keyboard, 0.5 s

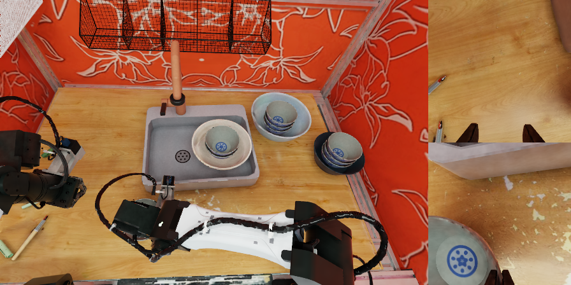R -100 649 182, -18 90 40, 98 19 2, 5. L -315 572 229, 8 93 37, 98 0 -21, 39. Camera 717, 5 83 56, 100 -7 0

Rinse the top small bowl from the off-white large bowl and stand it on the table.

R> f9 x5 L> x1
